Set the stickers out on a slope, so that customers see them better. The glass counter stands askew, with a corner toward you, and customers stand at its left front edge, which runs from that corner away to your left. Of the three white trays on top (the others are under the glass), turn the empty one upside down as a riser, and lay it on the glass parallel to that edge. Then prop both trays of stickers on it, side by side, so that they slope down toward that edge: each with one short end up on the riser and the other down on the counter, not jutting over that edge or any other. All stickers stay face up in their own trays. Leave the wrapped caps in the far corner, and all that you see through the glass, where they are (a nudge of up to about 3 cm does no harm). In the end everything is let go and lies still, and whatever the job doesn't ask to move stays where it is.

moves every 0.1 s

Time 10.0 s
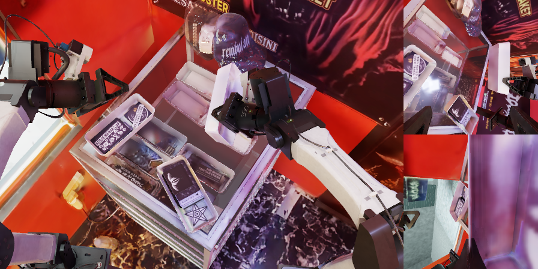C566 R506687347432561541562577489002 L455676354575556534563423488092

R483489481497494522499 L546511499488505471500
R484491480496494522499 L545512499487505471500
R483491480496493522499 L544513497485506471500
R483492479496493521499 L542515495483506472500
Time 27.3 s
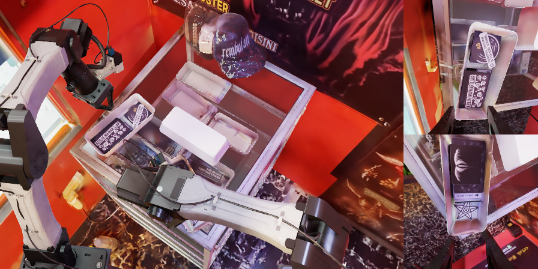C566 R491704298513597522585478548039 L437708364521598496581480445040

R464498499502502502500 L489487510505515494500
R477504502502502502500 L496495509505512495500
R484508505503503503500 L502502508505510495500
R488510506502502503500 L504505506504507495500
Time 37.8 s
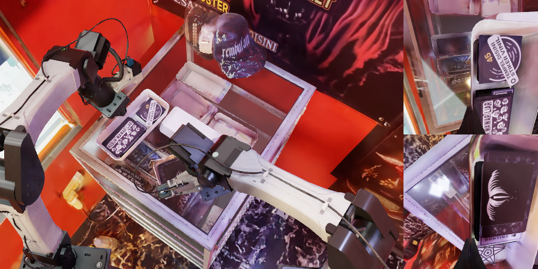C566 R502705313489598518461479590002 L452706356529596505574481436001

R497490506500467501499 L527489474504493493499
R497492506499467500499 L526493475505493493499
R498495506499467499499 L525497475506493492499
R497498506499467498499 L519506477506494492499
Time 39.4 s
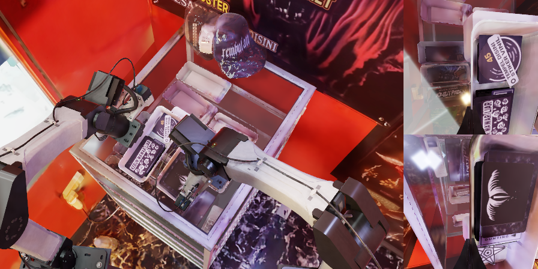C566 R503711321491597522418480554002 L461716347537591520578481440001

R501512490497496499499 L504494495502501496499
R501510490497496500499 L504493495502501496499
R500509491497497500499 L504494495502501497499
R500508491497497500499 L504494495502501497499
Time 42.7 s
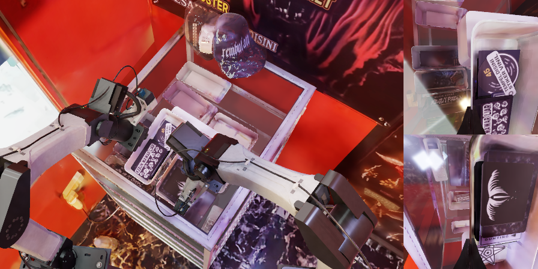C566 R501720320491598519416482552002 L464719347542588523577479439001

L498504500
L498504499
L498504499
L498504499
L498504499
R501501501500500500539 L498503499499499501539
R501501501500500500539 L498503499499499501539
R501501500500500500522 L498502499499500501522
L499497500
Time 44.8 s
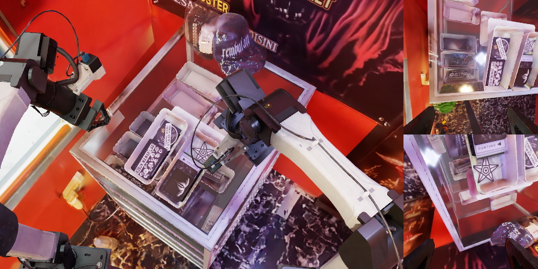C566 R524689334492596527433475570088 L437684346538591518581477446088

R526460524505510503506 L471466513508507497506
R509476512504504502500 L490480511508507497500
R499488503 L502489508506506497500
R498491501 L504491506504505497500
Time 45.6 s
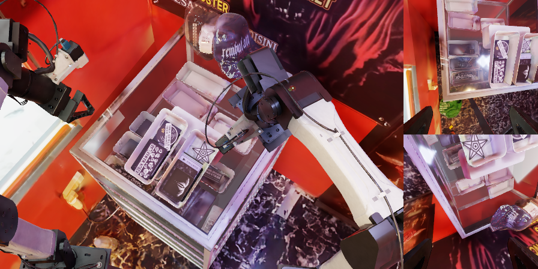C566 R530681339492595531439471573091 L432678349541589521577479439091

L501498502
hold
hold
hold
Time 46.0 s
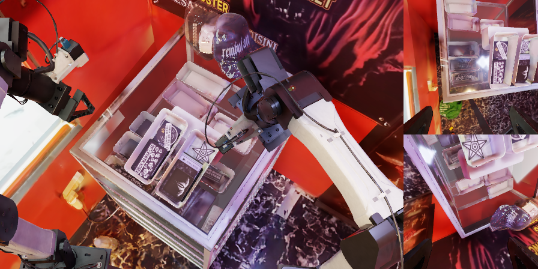C566 R529681339492595531439471573091 L432677350542588521576479439091

hold
hold
hold
hold
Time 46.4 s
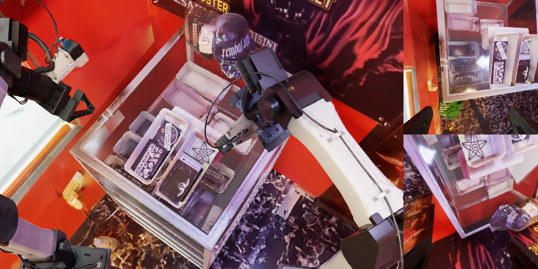C566 R529681339492595531438471573091 L432677350542588521576479439091

hold
hold
hold
hold
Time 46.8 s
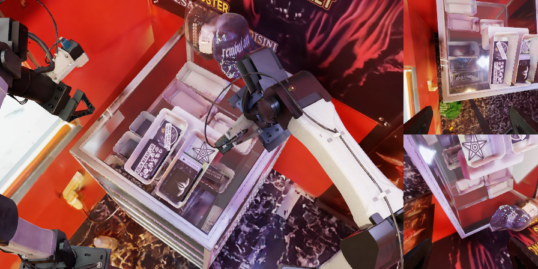C566 R529681339492595531438471573091 L432677350542588521576479439091

hold
hold
hold
hold
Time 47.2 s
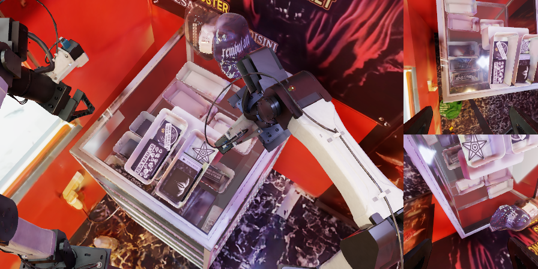C566 R529681339492595531438471573091 L432677350542588521576479439091

done
